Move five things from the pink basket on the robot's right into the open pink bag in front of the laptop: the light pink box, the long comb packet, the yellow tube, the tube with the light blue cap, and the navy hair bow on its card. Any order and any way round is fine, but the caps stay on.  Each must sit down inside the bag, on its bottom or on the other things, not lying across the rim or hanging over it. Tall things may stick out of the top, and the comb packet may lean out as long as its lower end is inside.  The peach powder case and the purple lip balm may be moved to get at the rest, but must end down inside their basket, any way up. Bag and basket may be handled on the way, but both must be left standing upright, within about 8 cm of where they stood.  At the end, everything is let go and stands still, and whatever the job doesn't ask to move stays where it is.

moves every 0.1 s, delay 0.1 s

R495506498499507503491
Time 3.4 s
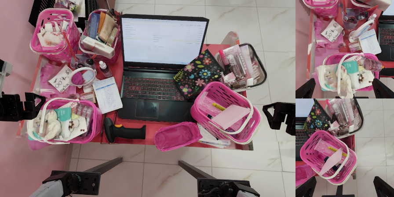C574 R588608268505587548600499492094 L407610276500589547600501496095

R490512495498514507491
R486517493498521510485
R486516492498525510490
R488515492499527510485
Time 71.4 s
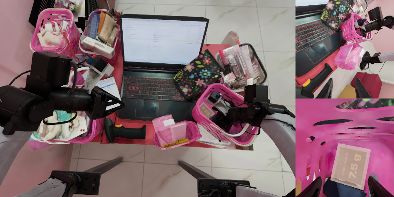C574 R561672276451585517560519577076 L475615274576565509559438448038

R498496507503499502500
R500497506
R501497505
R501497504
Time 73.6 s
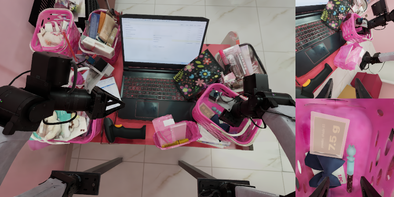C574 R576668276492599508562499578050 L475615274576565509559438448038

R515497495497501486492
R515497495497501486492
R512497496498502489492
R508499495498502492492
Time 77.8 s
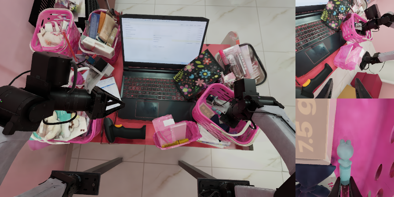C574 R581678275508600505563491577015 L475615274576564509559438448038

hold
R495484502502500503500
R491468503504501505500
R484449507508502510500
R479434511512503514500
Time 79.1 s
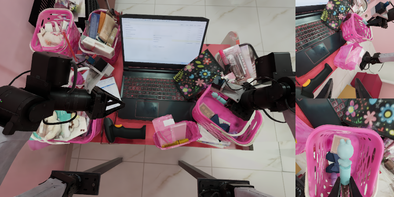C574 R565639278485598513555498583015 L475615274576564509559438448038

R471493476499480501500
R464493476501476501500
R460493473501474501500
R461494471501474501500
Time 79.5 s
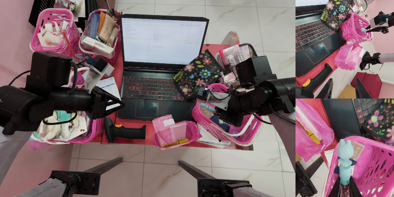C574 R556639272482598506540502591015 L475615274576564509559438448038

R463495471501474501500
R464496472500474501500
R464496472500474502500
R465497473500475502500
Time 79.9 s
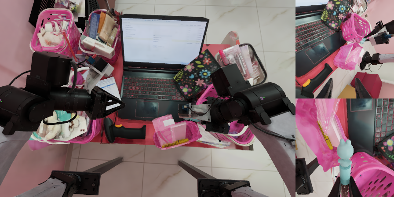C574 R541639264481598499511504599015 L475615274576564509559438448038

R468499475500477501500
R476500481500482501500
R483505485500486501500
R487509488500489500500
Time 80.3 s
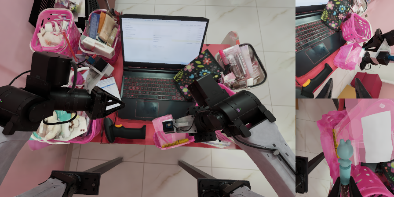C574 R530639258480598494489504599015 L475615274576564509559438448038

R489511489499491500500
R489511491500492500500
R491509494500493500500
R492508495501494500500
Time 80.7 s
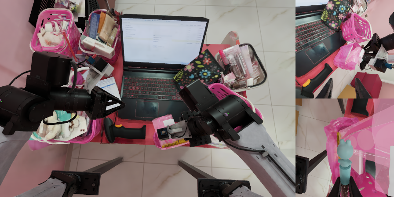C574 R527642255481598491481505598015 L475615274576564509559438448038

R493507495501494501500
R493508495500494501500
R493507494500494500500
R494506495500495500500
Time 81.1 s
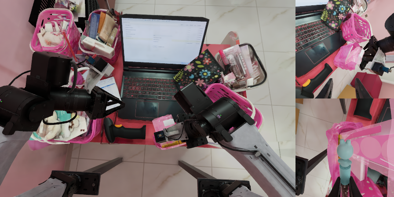C574 R524644254481598490477506597015 L475615274576564509559438448038

R496504496500496500500
R499503497
R500502498
R500502498
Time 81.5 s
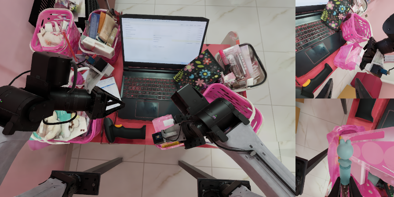C574 R523644253482598489476506597015 L475615274576564509559438448038

R500502497
R500501498
hold
hold
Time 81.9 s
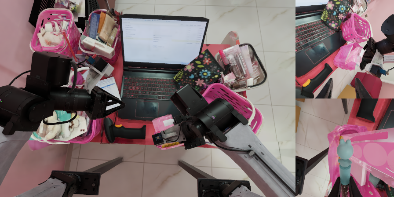C574 R523645253482598489474506596015 L475615274576564509559438448038

hold
hold
R501514497498500503500
R502528495494499504500
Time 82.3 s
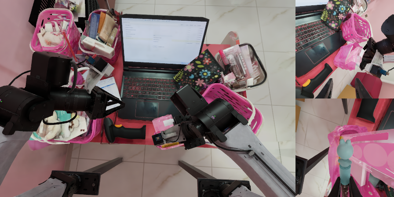C574 R523646252482598488473506596015 L475615274576564509559438448038

R503531495493499505500
R500527501496499506500
R498524504498499506500
R498524503497499505500
